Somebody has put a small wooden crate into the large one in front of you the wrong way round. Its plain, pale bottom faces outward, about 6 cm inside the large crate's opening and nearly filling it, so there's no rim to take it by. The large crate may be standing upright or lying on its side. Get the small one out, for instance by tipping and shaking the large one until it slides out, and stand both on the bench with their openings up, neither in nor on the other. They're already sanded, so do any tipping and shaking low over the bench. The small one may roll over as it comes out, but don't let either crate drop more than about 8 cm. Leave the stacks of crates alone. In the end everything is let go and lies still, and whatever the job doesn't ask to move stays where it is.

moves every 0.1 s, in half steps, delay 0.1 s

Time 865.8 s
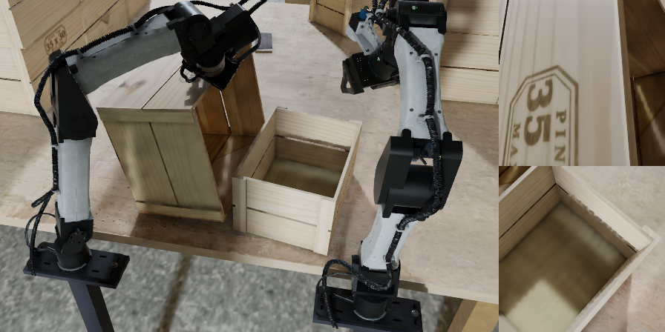C540 R552623461475579556592501539060 L475628491496562578583545468046

L375468527501498540491
L390478520499498537495
L386484521498498535490
L388492521497500537490
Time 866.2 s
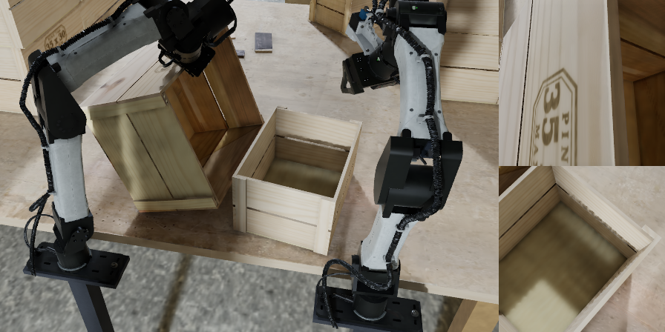C540 R552623461475579556592501539060 L462624495488561578578555469033

L396496519498502533495
L398502523497502529487
L407506527498504523487
L429508521497508517493
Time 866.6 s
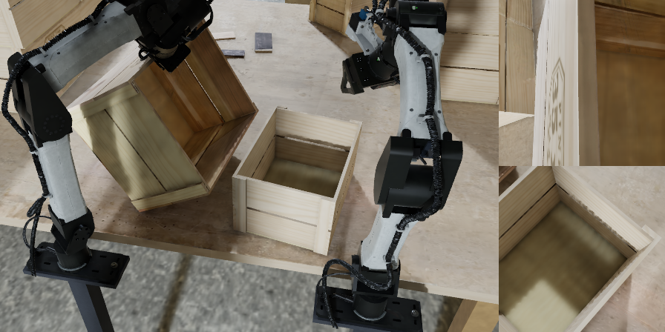C540 R552623461475579556592501539060 L445623500477558578571565473017

L437518522492512512489
L439520523492512503489
L439524523490514500495
L447528524488518478500
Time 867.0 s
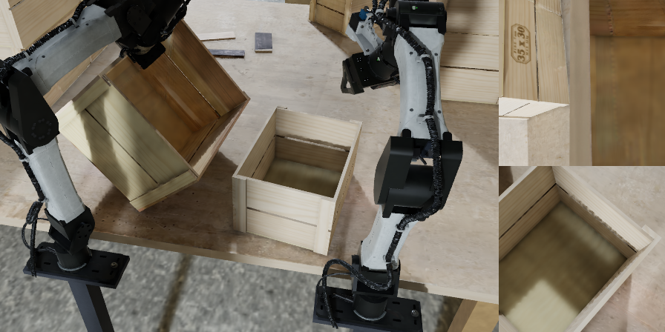C540 R552623461475579556592501539060 L430623505469556577566571475008

L449530524486520468500
L455528522488522466500
L460524524491522465500
L460520526495524462500
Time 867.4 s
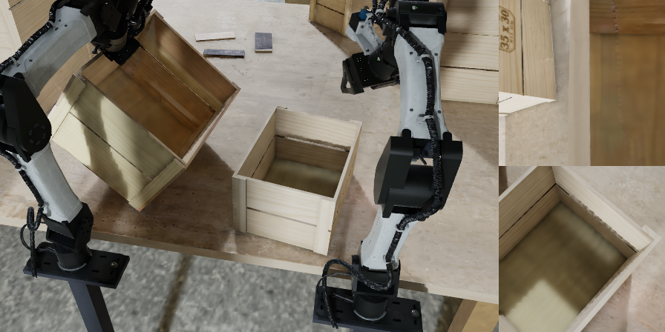C540 R552623461475579556592501539060 L419626509477564574575560472008

L464512525499524464500
L464510527503524463500
L467502531507524462500
L472496534512524463500
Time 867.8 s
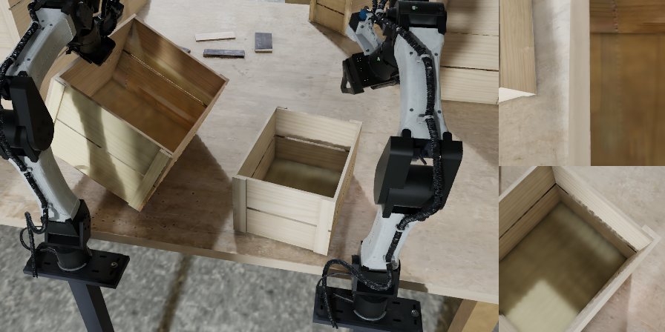C540 R552623461475579556592501539060 L404633513488572568584544469008

L475496539513526463500
L475494543517526462500
L480488546520526464500
L480488548522526463500
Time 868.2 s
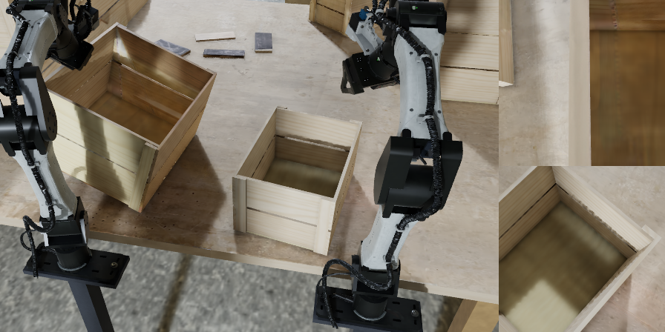C540 R552623461475579556592501539060 L393641516498578563590528468008

L481488550526526463500
L493476548529526468500
L495474548529524468500
L495472548531524470500
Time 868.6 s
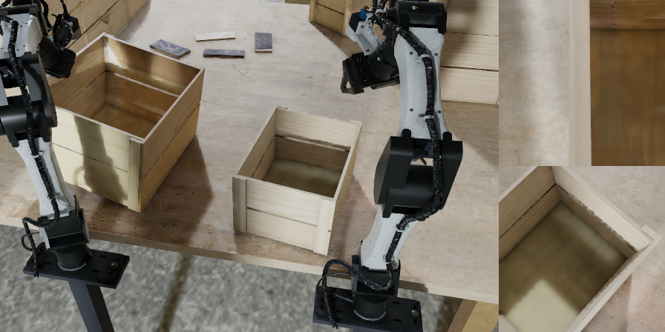C540 R552623461475579556592501539060 L384649519509580559593514467008

L497470547531522470500
L501466549533522469500
L509456547534522473500
L510448545536520475500
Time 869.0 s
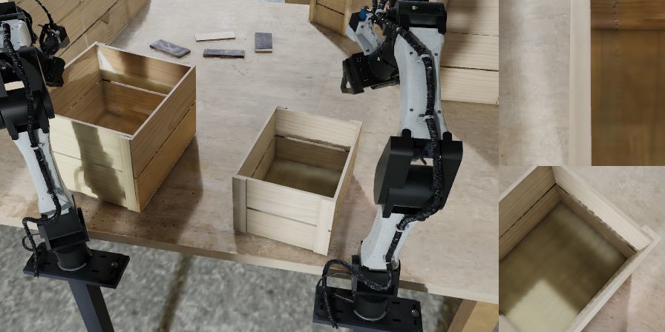C540 R552623461475579556592501539060 L378657521517581557594504467008

L512448543535518479500
L512450541533518480500
L507460535528514485500
L502470530523508490500
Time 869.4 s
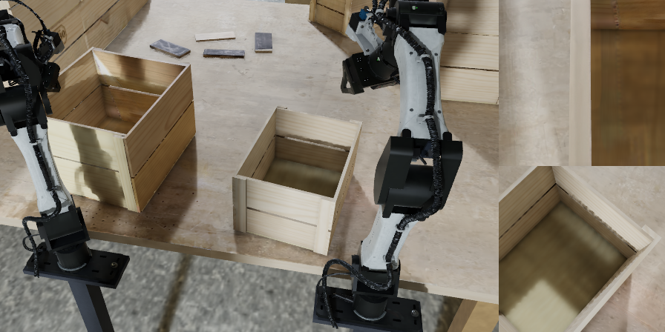C540 R552623461475579556592501539060 L375661522521580556594498467008

L500476524519506492540
L498486523515506493540
L499484518513504494530
L501484514509504492509
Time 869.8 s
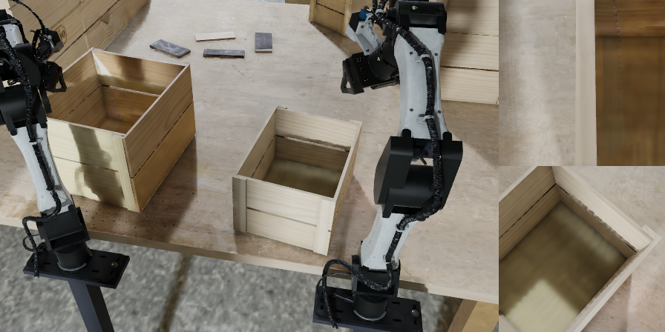C540 R552623461475579556592501539060 L375660523521579557594499466050

L502460512511504492505
L504440509511504492500
L502416491506504491500
L501404473502504489500
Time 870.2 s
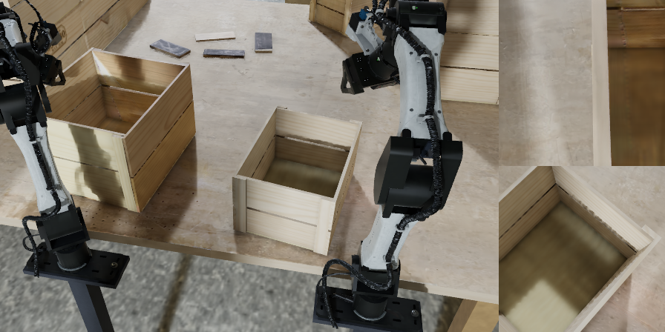C540 R552623461475579556592501539060 L374652526519577561594503467054

L501410459500506488500
L505426448497508486500
L514464457493510485500
L519494470493510483500
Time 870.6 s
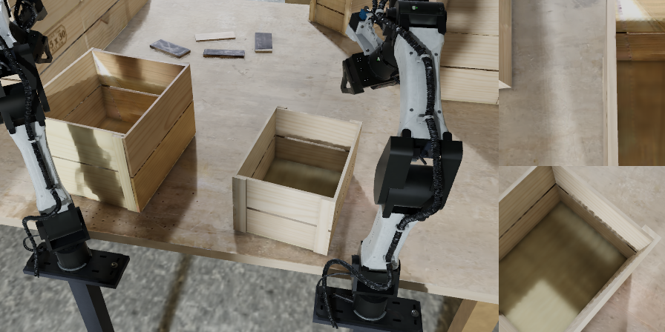C540 R552623461475579556592501539060 L370636521517576563595505469054

L521510484495510485500
L519510490497510486500
L515504495500510488500
L515504495502510489500
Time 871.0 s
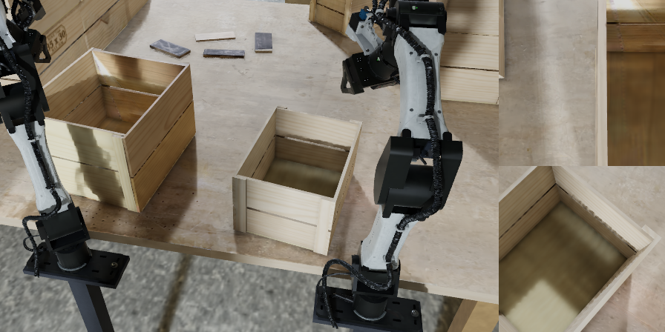C540 R552623461475579556592501539060 L371638519519578560595501468054

L512500498502508491500
L510496498505506493500
L510498498503504495500
L506500499
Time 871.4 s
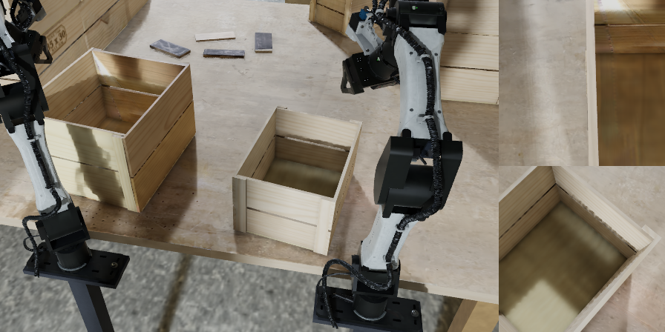C540 R552623461475579556592501539060 L372638519524576560594499465054

L504502499
hold
hold
hold
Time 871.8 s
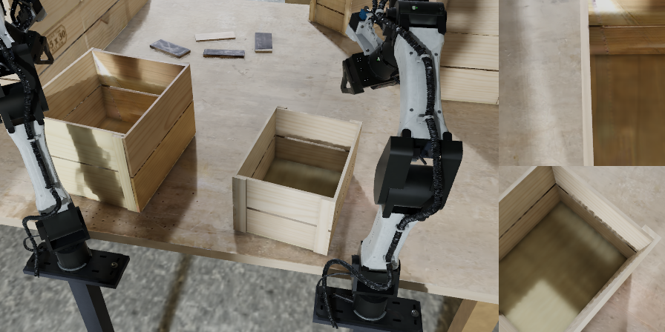C540 R552623461475579556592501539060 L373638519525576560593497464054

L500496500
L500494500
L498494500
L498492500
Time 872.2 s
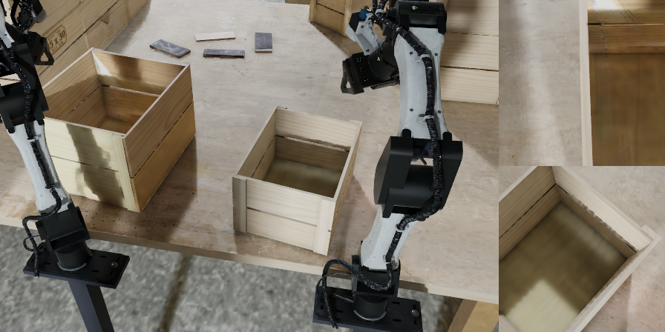C540 R552623461475579556592501539060 L373639519525576560593497464054

L498492500
L498492500
L498492500
L498492500
L498492500
L500494500
L498496500
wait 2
